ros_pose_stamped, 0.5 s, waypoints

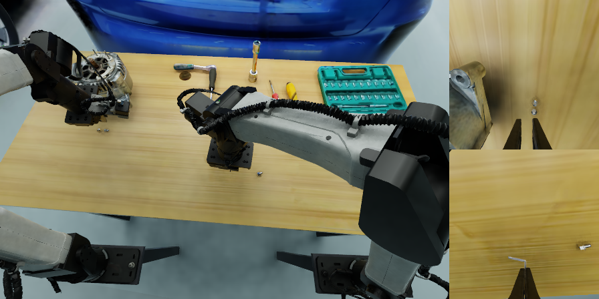R 246 -4 52, -2 -2 -100, -14 -99 3, 1. L 371 365 80, 19 0 -98, -98 1 -19, 12. Camera 57 -3 575, 41 3 -91, 4 -100 -2
right_pose: {position: {x: 0.2455, y: -0.0041, z: 0.0516}, orientation: {x: 0.998, y: -0.068, z: -0.010, w: 0.013}}
right_gripper: {position: 0.0011}
left_pose: {position: {x: 0.3707, y: 0.3655, z: 0.0800}, orientation: {x: -0.699, y: 0.709, z: -0.069, w: 0.067}}
left_gripper: {position: 0.0118}

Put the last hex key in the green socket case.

right_pose: {position: {x: 0.2633, y: -0.0852, z: 0.0907}, orientation: {x: 0.998, y: -0.057, z: -0.005, w: 0.005}}
right_gripper: {position: 0.0000}
left_pose: {position: {x: 0.3358, y: 0.2867, z: 0.0965}, orientation: {x: -0.729, y: 0.682, z: -0.044, w: 0.050}}
left_gripper: {position: 0.0111}
